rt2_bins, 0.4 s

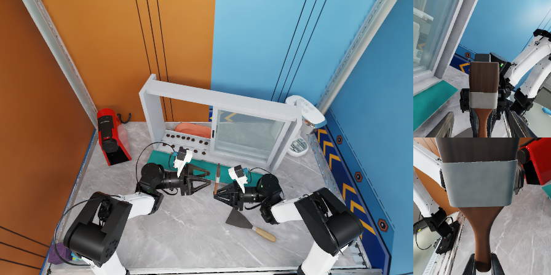R 268 -17 160, 2 100 -3, 88 -3 -48, 16. L 303 20 224, 4 -100 6, -88 0 47, 57. Camera -54 52 901, 62 -4 -78, -3 -100 3

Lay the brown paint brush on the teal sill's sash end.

0 134 103 122 108 119 96 255 113 131 119 140 114 176 110
